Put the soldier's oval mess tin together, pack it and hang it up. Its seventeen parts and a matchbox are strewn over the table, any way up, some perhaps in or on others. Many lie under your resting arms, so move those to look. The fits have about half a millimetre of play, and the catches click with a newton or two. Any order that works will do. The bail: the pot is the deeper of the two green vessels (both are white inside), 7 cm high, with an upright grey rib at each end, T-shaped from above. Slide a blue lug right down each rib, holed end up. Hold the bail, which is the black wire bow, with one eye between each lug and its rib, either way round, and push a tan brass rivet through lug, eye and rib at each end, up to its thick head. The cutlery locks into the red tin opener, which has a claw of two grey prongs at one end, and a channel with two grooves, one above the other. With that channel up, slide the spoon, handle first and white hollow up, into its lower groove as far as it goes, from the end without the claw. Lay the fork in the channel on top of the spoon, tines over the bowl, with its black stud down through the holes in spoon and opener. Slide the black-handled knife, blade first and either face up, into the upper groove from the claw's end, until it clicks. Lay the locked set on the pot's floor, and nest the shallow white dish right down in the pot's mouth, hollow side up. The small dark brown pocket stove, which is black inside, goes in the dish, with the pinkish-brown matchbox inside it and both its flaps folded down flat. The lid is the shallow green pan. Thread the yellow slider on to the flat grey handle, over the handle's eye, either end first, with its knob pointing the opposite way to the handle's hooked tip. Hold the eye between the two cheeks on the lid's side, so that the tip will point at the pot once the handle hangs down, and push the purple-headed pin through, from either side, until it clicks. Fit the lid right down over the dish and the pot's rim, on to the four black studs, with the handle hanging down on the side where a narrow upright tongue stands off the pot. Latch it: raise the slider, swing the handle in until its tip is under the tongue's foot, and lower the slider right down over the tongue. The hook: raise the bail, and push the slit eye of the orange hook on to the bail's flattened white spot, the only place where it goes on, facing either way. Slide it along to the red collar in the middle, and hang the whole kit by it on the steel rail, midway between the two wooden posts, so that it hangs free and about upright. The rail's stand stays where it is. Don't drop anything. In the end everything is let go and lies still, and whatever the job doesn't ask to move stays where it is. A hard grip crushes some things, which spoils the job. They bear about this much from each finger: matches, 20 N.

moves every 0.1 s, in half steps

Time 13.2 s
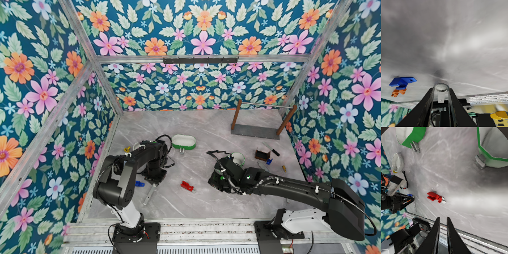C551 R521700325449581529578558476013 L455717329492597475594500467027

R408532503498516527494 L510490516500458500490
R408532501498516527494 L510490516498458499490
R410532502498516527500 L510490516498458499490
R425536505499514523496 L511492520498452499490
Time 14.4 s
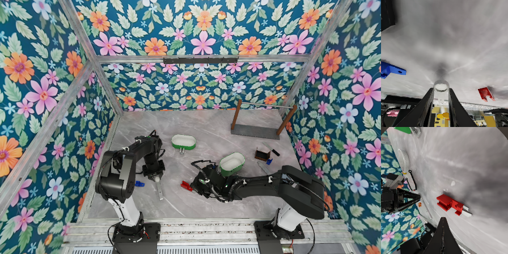C551 R500712326436571531563571468000 L457717335509596474593501537027

R503516497 L514494536502438500490
R505516497 L514494534502440500490
R503512497 L514494536502440500490
R501506498 L513494538501440498490
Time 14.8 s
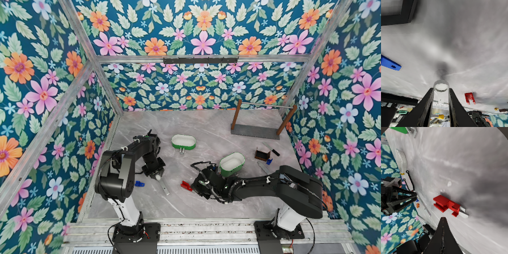C551 R501714326438571532564570468000 L458717338515596478579501561027

L513494538501438498490
L513494540502438500490
L515494540502438500490
L518502533502448500490
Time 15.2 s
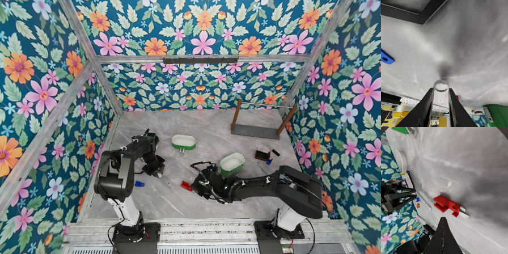C551 R501713326438571532564570468000 L459717341520596483560502580027

L520506524501458498490
L521510518501468498490
L518510508500478498490
L517510504500486498490
